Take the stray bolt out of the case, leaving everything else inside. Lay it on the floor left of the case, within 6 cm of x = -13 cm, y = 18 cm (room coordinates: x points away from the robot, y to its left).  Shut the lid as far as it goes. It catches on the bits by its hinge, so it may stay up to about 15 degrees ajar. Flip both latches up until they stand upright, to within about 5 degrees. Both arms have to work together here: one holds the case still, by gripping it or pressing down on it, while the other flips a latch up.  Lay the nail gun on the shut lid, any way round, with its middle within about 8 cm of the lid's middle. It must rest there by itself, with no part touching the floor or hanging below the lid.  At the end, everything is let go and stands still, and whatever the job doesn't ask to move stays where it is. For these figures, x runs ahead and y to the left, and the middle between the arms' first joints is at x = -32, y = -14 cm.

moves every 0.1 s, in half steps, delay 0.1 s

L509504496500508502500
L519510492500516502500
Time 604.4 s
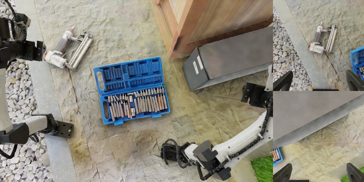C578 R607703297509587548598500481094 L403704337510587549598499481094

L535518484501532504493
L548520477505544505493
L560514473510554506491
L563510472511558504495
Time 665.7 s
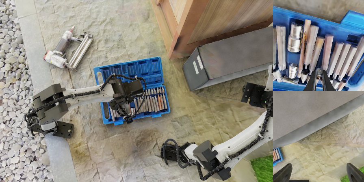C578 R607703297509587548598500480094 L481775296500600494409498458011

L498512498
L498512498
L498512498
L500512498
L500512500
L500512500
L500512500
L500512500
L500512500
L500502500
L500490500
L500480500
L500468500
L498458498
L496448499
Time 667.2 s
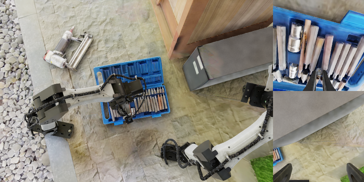C578 R607703297509587548598500480094 L481774296500600494409497458011

L481450498500494498500
L464452496500486498500
L448456495499480496500
L439460491499476496500
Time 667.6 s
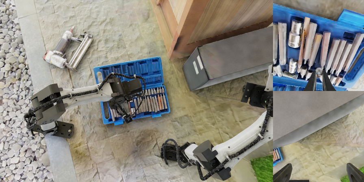C578 R607703297509587548598500480094 L478772297500600494410497456011

L429468493497470495500
L423472496496466493500
L418476501498462490500
L423476504499460488500
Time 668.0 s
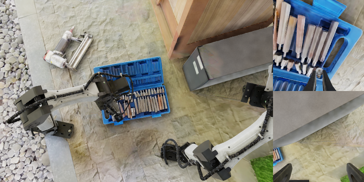C578 R607703297509587548598500480094 L465771296499600492417495444011

L456476504501472487500
L458482505501470487500
L451488509499468488500
L457490507500474490500
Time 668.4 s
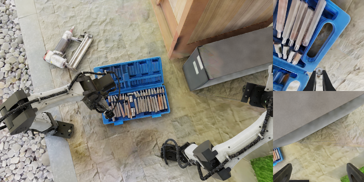C578 R607703297509587548598500480094 L453771296503600491427496431011

L458496513501472487500
L459506517501472487500
L465506516502476489500
L464502524502474489500
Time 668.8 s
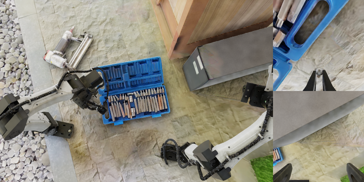C578 R607703297509587548598500480094 L443773298505599490439495421011

L462502531503472487500
L467500526503478487500
L461494529504478489500
L459488536505480487500
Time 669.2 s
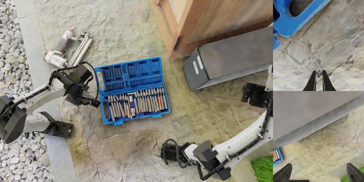C578 R607703297509587548598500480094 L434776301509599489453495412011

L457486536506480489500
L451486537504478489500
L446484536504478489500
L450486533502480491500
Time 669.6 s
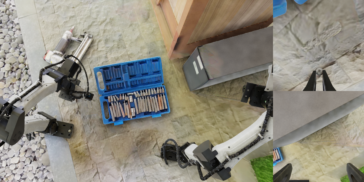C578 R607703297509587548598500480094 L425777307513599491468496405011

L455486528502484491500
L462486523500488492500
L462488525501488494500
L470488523501490494500
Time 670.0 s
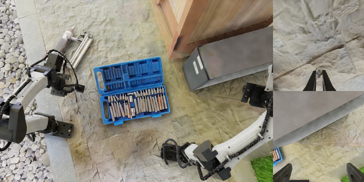C578 R607703297509587548598500480094 L416777312517598493482497402011

L480488523501494496500
L487490523503496495500
L491490523503498495500
L494490522505498495500
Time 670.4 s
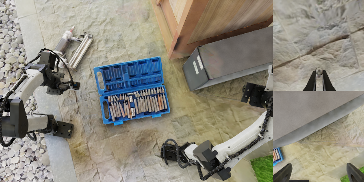C578 R607703297509587548598500480094 L411778313518598492488494401011

L499492523507500496500
L503496522507502496500
L504502520507502496500
L503502516505502497500
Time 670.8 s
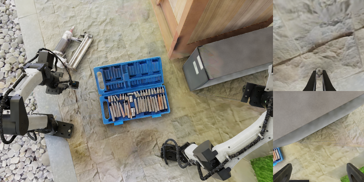C578 R607703297509587548598500480094 L410779314519598492489494401011

L505498511505502497500
L506494507
L505494505
L505494505
L505494505
L505494505
L505494505
L505494505
L505494505
L505494505
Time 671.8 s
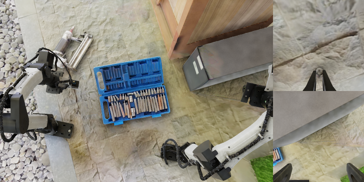C578 R607703297509587548598500480094 L410780315520598493489496401011

L503496503
L500496502
L498496502
L498496502
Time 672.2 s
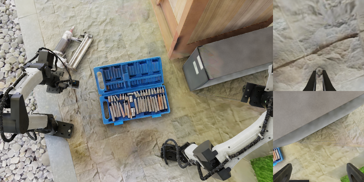C578 R607703297509587548598500480094 L411780316521598494489496401011

L498496500
L498496502
L498496500
L498496502
L498496500
L498496500
L498496500
L498496500
L498496500
L498496500
L498496500
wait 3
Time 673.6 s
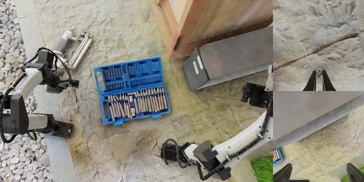C578 R607703297509587548598500480094 L411779316521598495488497401011

hold
L498500498498500502519
L498500498498500502519
L498500498498498502511
hold
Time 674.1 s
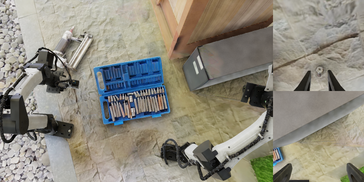C578 R607703297509587548598500480094 L411779316521598495488497401030

hold
hold
hold
hold
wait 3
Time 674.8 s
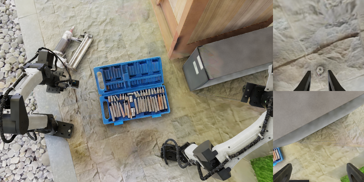C578 R607703297509587548598500480094 L411780316521598495489497401030

L498480500
L500462500
L510430506497506488500
L520408508493512477500
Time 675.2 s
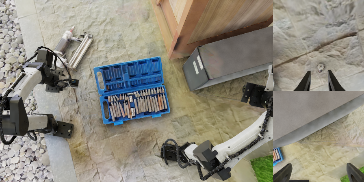C578 R607703297509587548598500480094 L411776317520598496489498401030

L542416515486518464492
L559434518480522455492
L553470501477518462495
L561494505477518462495
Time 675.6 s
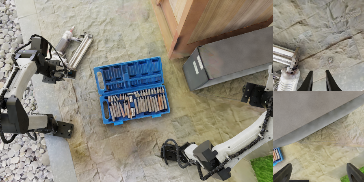C578 R607703297509587548598500480094 L416763324533594492482498402022

L569504518481518461495
L573504533485518460500
L581506542487518458495
L586504545487518458495
